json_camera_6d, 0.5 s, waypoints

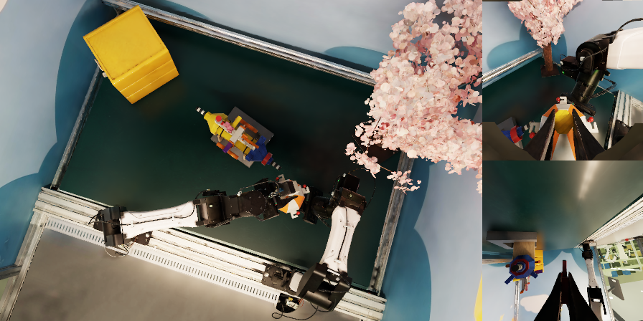R 156 134 1252, -76 -4 65, -26 93 -25, 10. L 139 89 1102, 87 -17 46, 30 93 -21, 26. Camera 1404, 0 -13 -99
{"right": {"position": [0.156, 0.134, 1.252], "rotation": [0.597, 0.358, 0.718, -0.258, 0.933, -0.250], "gripper": 0.010}, "left": {"position": [0.139, 0.089, 1.102], "rotation": [0.392, -0.322, -0.862, 0.297, 0.931, -0.213], "gripper": 0.026}}

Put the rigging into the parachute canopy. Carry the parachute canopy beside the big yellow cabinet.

{"right": {"position": [0.155, 0.135, 1.251], "rotation": [0.585, 0.399, 0.706, -0.318, 0.914, -0.253], "gripper": 0.000}, "left": {"position": [0.138, 0.089, 1.101], "rotation": [0.391, -0.324, -0.861, 0.302, 0.929, -0.213], "gripper": 0.000}}
